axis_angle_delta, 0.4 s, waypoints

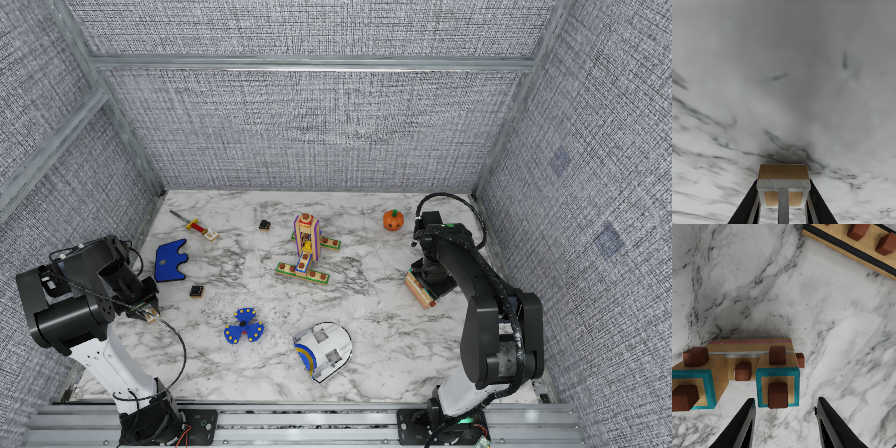R 295 -315 97, 6 -17 -98, -88 -48 3, 44. L 264 435 18, -15 -12 -98, 63 -77 0, 30. Camera -128 -60 869, 64 -1 -77, 0 -100 1

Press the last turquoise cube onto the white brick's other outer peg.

right position: 0.3 0.3 1.3; rotation: 0.00 -0.97 0.25 2.0; gripper: 4.5
left position: 0.0 0.0 0.0; rotation: -0.32 0.57 -0.76 0.1; gripper: 0.0
